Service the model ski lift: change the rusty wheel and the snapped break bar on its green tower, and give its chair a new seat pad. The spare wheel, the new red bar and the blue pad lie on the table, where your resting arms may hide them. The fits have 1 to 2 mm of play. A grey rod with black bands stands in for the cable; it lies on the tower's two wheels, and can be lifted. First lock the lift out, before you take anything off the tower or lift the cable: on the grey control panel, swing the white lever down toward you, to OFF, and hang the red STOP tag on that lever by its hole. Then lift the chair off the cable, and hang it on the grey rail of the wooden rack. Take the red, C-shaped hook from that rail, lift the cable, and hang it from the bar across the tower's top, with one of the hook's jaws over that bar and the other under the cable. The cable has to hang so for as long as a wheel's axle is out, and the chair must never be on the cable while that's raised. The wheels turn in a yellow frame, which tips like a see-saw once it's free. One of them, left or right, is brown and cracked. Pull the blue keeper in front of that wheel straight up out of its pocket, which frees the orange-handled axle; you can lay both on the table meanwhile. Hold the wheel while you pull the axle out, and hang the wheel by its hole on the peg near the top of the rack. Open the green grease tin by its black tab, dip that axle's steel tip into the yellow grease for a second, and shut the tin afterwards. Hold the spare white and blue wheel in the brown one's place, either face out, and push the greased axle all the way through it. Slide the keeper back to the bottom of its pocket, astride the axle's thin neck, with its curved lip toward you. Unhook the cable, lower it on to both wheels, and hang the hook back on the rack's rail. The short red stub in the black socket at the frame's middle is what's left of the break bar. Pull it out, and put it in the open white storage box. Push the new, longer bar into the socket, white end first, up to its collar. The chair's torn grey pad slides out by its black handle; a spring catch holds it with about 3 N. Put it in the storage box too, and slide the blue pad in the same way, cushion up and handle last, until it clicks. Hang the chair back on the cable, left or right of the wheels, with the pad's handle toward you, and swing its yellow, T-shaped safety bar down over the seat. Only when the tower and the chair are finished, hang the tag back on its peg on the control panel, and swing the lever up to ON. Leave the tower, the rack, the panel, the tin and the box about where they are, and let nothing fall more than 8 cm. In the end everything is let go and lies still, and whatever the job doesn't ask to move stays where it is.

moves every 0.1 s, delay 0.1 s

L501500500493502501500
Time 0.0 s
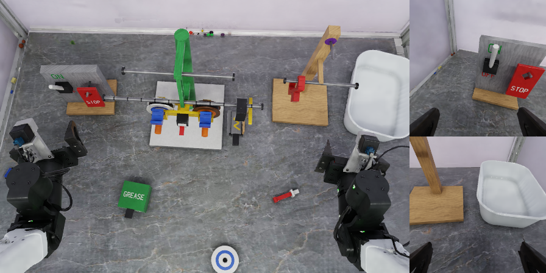C570 R587682309523538590597492478092 L413673318480525595597492523093

L502500499486504501500
L501496501482505501464
L499492503480506502464
L498500503476506501481
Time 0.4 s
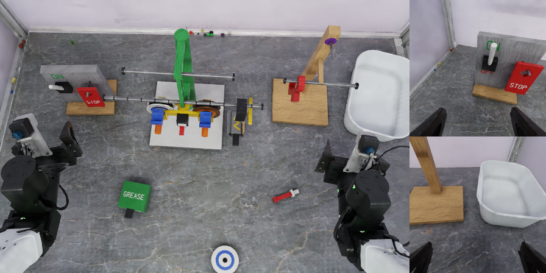C570 R587682309523538590597492478092 L413670319482535592598495521057

L499509501471507501500
L501511500469507500500
L501510501468508499500
L501508500468508498500
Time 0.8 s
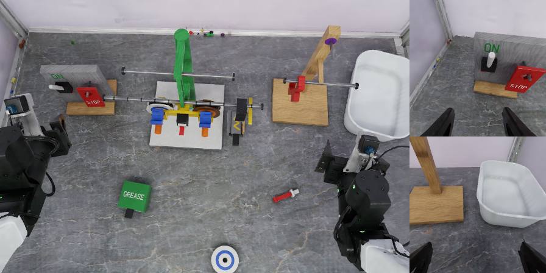C570 R587682309523538590597492478092 L413667323486555582599501516057

L501504499468508497500
L503496499470507497500
L504491499471507496500
L505489500472507496500
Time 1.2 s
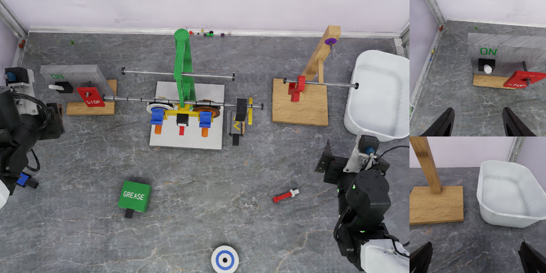C570 R587682309523538590597492478092 L413663328491573567599503510057

L505488500473507495500
L505485508478507496500
L506483514483506497500
L506492515488505497500
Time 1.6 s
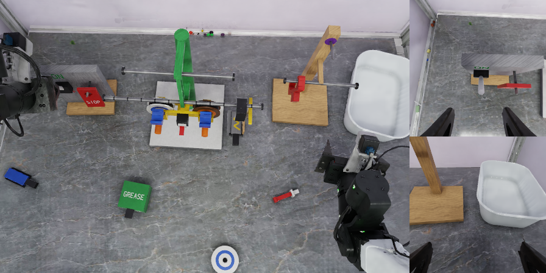C570 R587682309523538590597492478092 L414654336496584555600502504057

L508502514492505498500
L508522508492504498500
L507533508493503498500
L507533508495502499500
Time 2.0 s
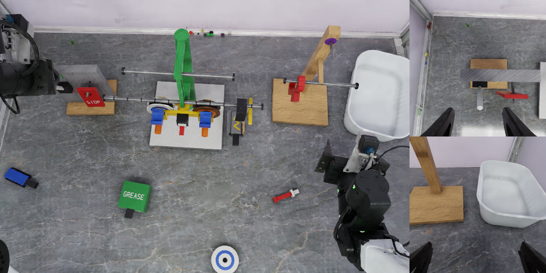C570 R587682309523538590597492478092 L414657340498587549600501502057

L506531508496501499500
L505520506
L503511505
L499508499498501499500
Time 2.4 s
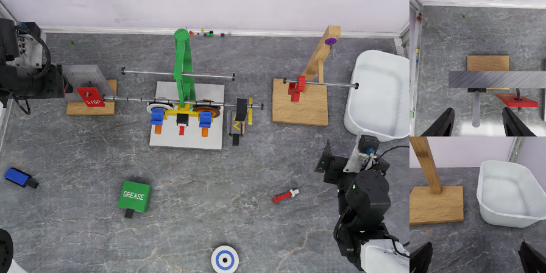C570 R587682309523538590597492478092 L415663341498588547600501501057

L495509494496500499500
L496509494496500499500
L498508495496500499500
L498508495496501499500
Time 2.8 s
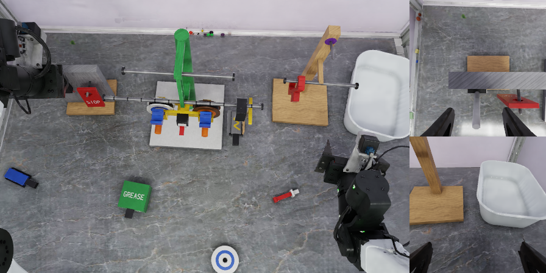C570 R587682309523538590597492478092 L415663341498589546600501501057

L498508495496501499500
L498507496497501499500
L498507496497500499500
L498507496497500499500
L498507496497500499500
L498507496497500499500
L498507496497500499500
L498507496497500499500
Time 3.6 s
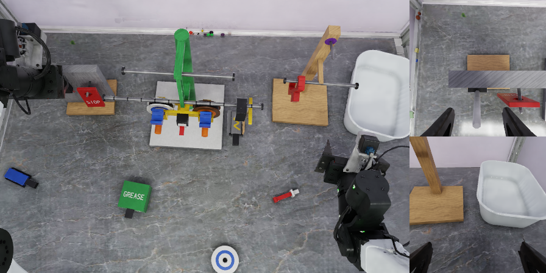C570 R587682309523538590597492478092 L415664341498589546600501502057

L499506497
L500505498
L501503499
hold
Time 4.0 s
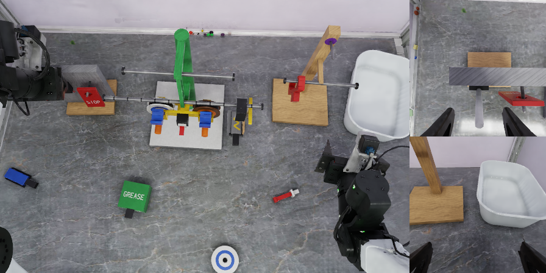C570 R587682309523538590597492478092 L414665340499590544600500502057

hold
hold
L500501501500501500460
L500501501500501500460
L500500501500501500469
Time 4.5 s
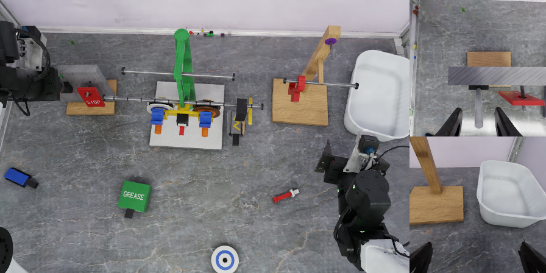C570 R587682309523538590597492478092 L415665340499590543600500501018

L500500501500500500490
hold
hold
hold
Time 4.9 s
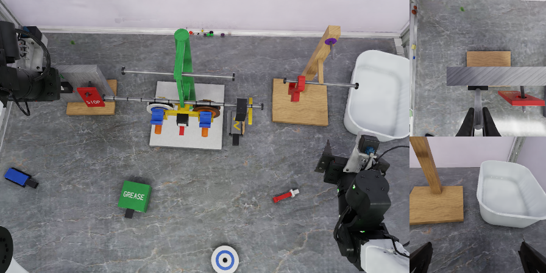C570 R587682309523538590597492478092 L415665340500590543600500501009

hold
L498478510515500502500
L496458520530500503500
L496459516537499502500
L496459513540498502500
L496459512542498502500
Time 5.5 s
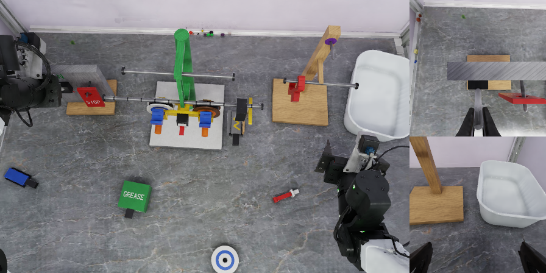C570 R587682309523538590597492478092 L415666338499582557600501501009

L496458511542499502500
L496458509542499502500
L496457508541499502500
L496457507541499502500
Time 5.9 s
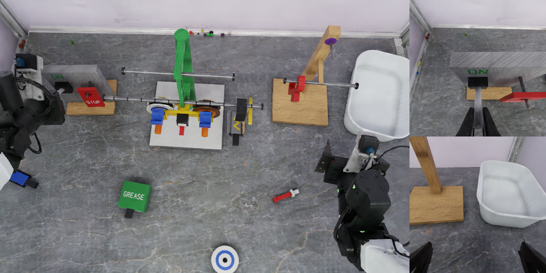C570 R587682309523538590597492478092 L415668336499565576600501501009

L496457506540499502500
L496466506538499501500
L496474506535499501500
L496474504534499501500
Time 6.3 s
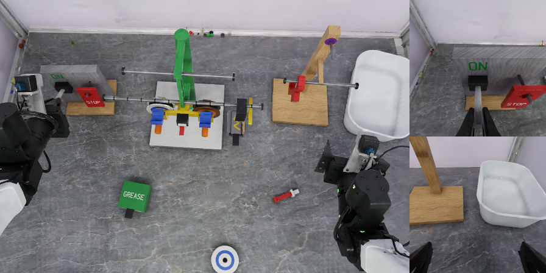C570 R587682309523538590597492478092 L415671334499545589600501501009

L497473503533499501500
L497478502530499500500
L497483500527499500500
L497489499522499500500
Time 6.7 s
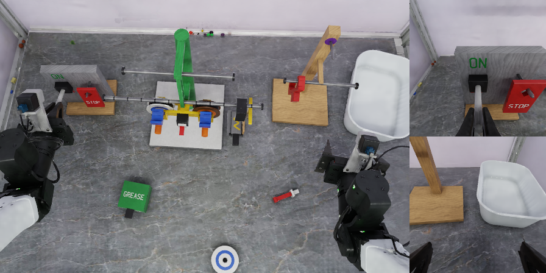C570 R587682309523538590597492478092 L415673333499526597600501501009

L498495498517499499500
L498500498511499499500
L498506497506499498500
L498505497503499498500
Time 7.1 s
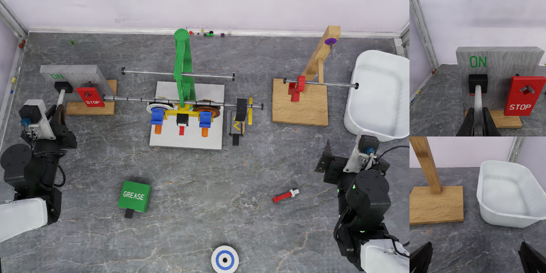C570 R587682309523538590597492478092 L414674333499514599600501501009

L498505497
L498505497
L498505497
L498489501500499498521
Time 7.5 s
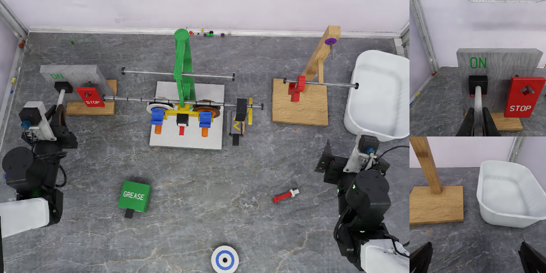C570 R587682309523538590597492478092 L414674333499512599600500501009

L498471505502499499521
L498469505503499500514
L499463506507499501500
L500474493506500502500
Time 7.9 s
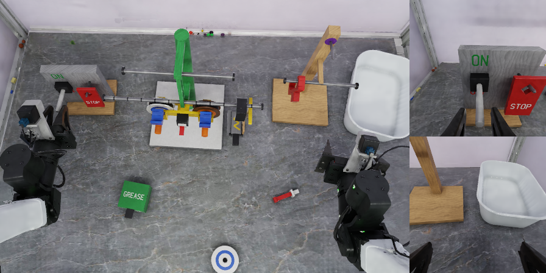C570 R587682309523538590597492478092 L414672333499515599600499501030

L501486479504500502500
L498495463499496501500
L495500456496492501500
L519493466496494501540
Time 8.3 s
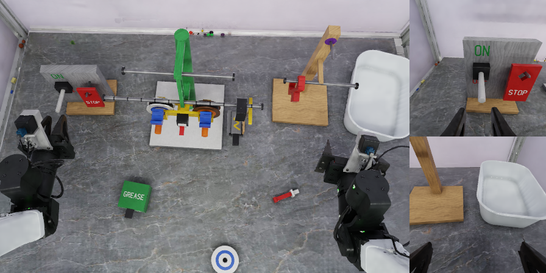C570 R587682309523538590597492478092 L414677322497522598600498504030

L541489477497497501540
L556485513498502501521
L554485540499503501500
L529488552
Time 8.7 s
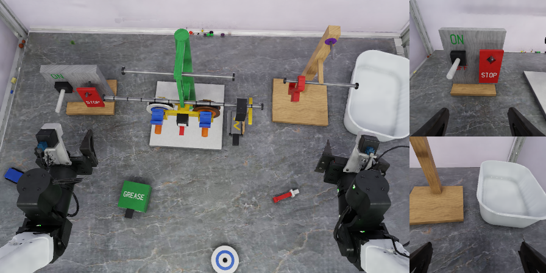C570 R587682309523538590597492478092 L430676321501528596600499499070

L513487549502497500500
L499486537505496501500
L493484533507498501500
L493484532508499501500
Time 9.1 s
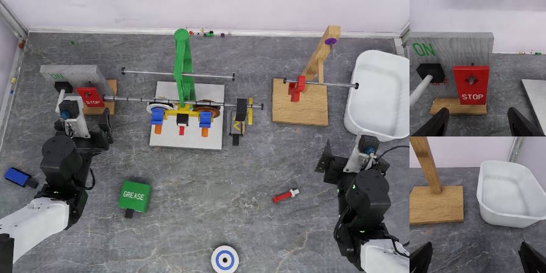C570 R587682309523538590597492478092 L433678333500530595600500500070

L492482532508499502500
L496479531509500502500
L499478530510501502500
L500478522509501502500
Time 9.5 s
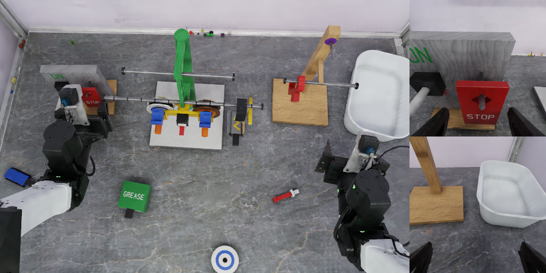C570 R587682309523538590597492478092 L431680341497530595600500503070

L501477515509501501500
L502484505505501501500
L502493500502501501500
L502493500
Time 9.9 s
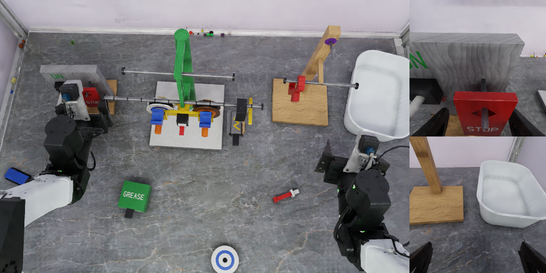C570 R587682309523538590597492478092 L430681343497530595600500503070

L502492500
L502491501503501501500
L502489502503501501500
L502489502504501501500
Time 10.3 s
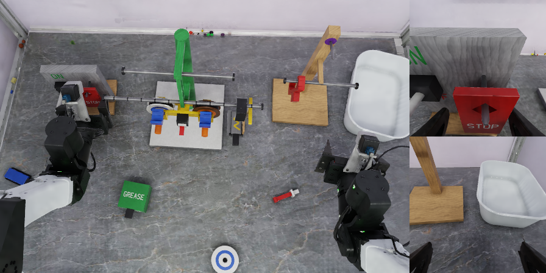C570 R587682309523538590597492478092 L430682342497532595600500503070

L502489502504501501500
L502488502504501501500
L502488502504501501500
L502488503504501501500
L502488503504501501500
L502488502504501501500
L502488502504501501500
L502488502504501501500
L502488503504501501500
L502488503504501501500
L502488503504501501500
L502488502504501501500
L502488502504501501500
L502488502504501501500
L502488503504501501500
L501488502504501500500
L501488502504501500500
L501488502504501500500
L501488502504500500500
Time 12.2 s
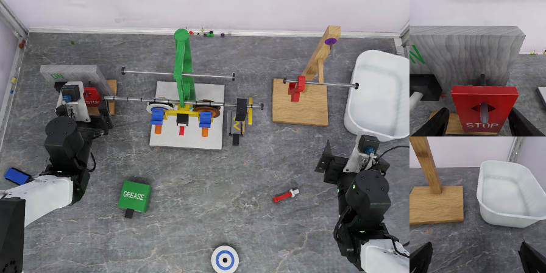C570 R587682309523538590597492478092 L430682342498532595600501502070

L501488502504500501500
L502484502505501500500
L502481502505501500500
L502481502505501500500
L502481502505501500500
L502484502505501500500
L502487502504501501500
L501487502504501501500
L501487502504501501500
L501487502504501500500
L501487502504500500500
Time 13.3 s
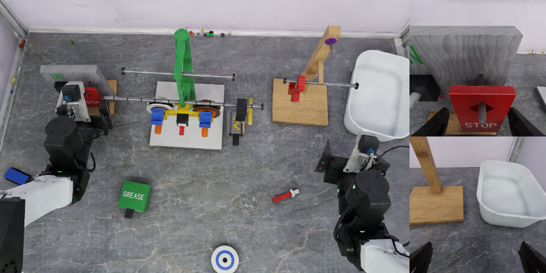C570 R587682309523538590597492478092 L431682342499532595600501501070

L501487502504500500500
L501487502504500500500
L501487502504500500500
L501487502504500500500
L501487502504500500500
L501487502504500500500
L501487502504500500500
L501488502503500500500
L501492501
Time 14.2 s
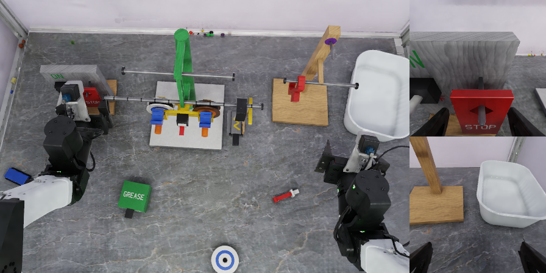C570 R587682309523538590597492478092 L431680342499530595600500501070

L501497501
hold
hold
hold
L500500501500500501467
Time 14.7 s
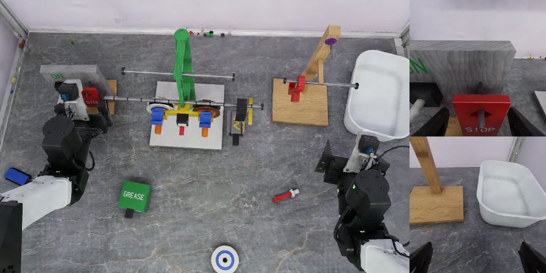C570 R587682309523538590597492478092 L431679342499529596600500501070

L501500501500500501467
L501500501500500500483
L500500501500500500493
L500500501500500500493
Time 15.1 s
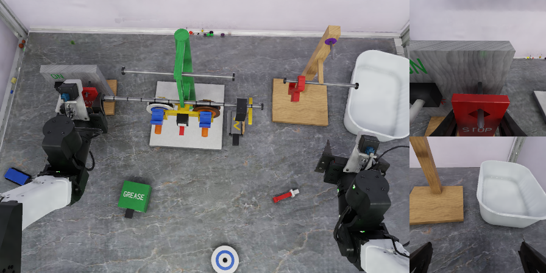C570 R587682309523538590597492478092 L431679342499529596600500501045

L501500501500500500493
L502496494
L504492488501500501490
L505493480500500501490
L506498476498500501490
L503509466493502501490
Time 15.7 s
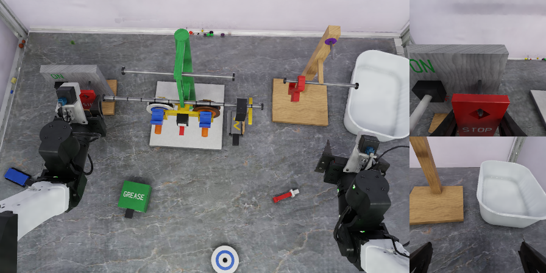C570 R587682309523538590597492478092 L431676338499527596600500501045

L499518457487503501490
L489499450491504501490
L483476450497506501490
L463487466498502500490
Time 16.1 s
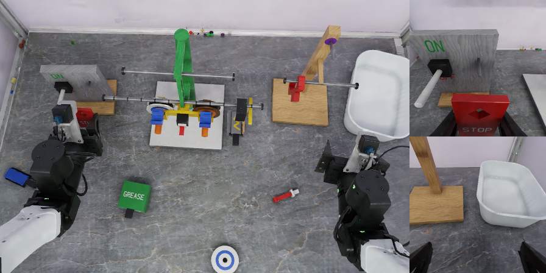C570 R587682309523538590597492478092 L428672324501531595600501499045

L452511484495499500490
L462539505490499500490
L479544518489502499490
L500524521495504500490
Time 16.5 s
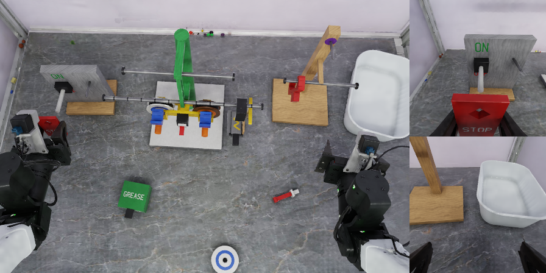C570 R587682309523538590597492478092 L413678321496537593600501505045

L508503522501504501490
L508494514503503501490
L506497509
L500501505
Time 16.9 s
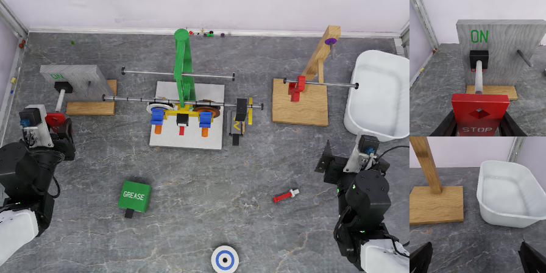C570 R587682309523538590597492478092 L415678325498537593600501502045

L497502504
L497502504
L499502505
L499502505
L499502505
L498502505
L498502504
L499502504
L498502504
L499502504
L499502504
L498502504
L498503504
L499502504
L499502504
L499503504
L499503504
L499502504
L499503504
L499503504
L499503504
L499503504
L499503504
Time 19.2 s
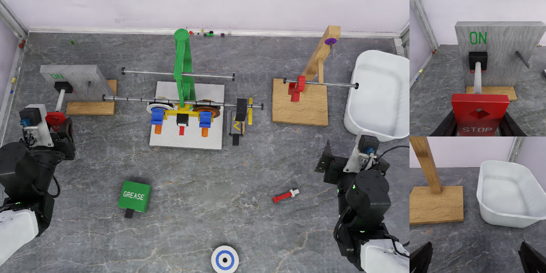C570 R587682309523538590597492478092 L415678325499536593600501501045

L499502504
L499500503
L499499502
hold
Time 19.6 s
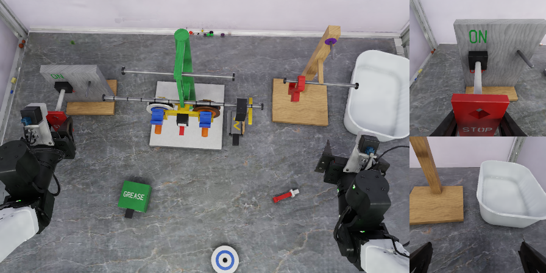C570 R587682309523538590597492478092 L415678326499537593600501501045

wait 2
L499500503500500498490
L500500505500500496490
L500500506499500495490
L501502506499500494490
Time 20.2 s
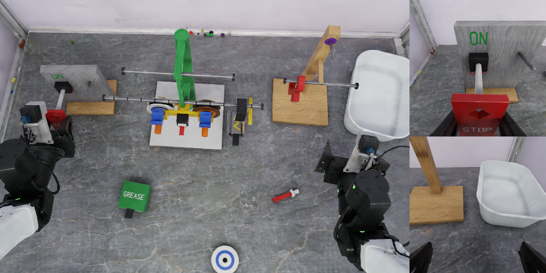C570 R587682309523538590597492478092 L414678328500536593600500500045

L501503503499499495490
L501506500498499495490
L501505498498499496490
L501503498498500497490
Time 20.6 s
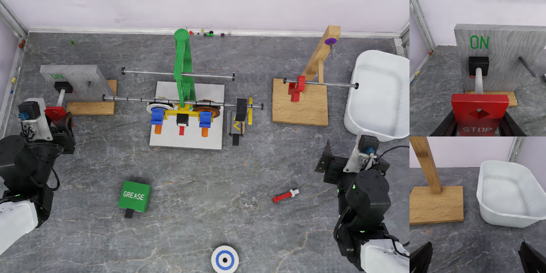C570 R587682309523538590597492478092 L414678329501536593600497500045

L501504498
L500504498
L500504498
L501504498
